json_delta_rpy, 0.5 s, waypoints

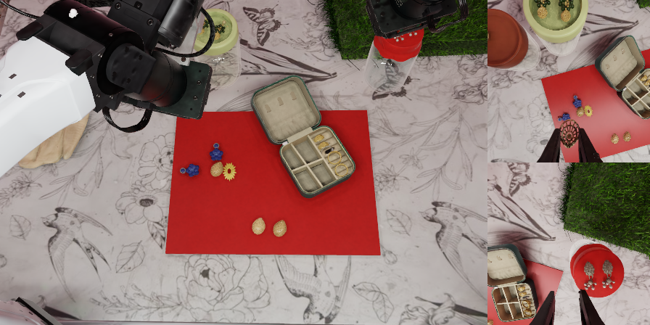R 438 -161 176, 31 11 -94, 33 -95 0, 26. L 327 118 175, 37 -13 -92, -27 -96 2, 18. Camera -1 4 720, 39 6 -92, 2 -100 -6

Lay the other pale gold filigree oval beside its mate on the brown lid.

{"right": {"position": {"x": -62.8, "y": 123.5, "z": -45.4}, "rotation": {"roll": 0.2, "pitch": 0.6, "yaw": -10.3}, "grip": 0.28}, "left": {"position": {"x": 87.8, "y": 48.0, "z": -13.0}, "rotation": {"roll": 2.7, "pitch": 5.4, "yaw": -5.3}, "grip": 0.17}}
